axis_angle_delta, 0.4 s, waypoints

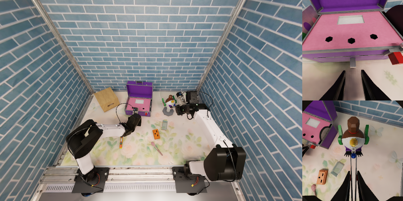R 375 -265 189, 57 19 -80, 32 -95 -1, 17. L 388 51 46, 80 -9 -59, -12 -99 -1, 35. Camera -54 -58 801, 64 -1 -77, -1 -100 1

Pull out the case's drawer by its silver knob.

right position: 0.0 0.0 0.0; gripper: 1.4
left position: 0.5 0.0 0.3; rotation: -0.52 -0.72 0.47 2.2; gripper: 3.6
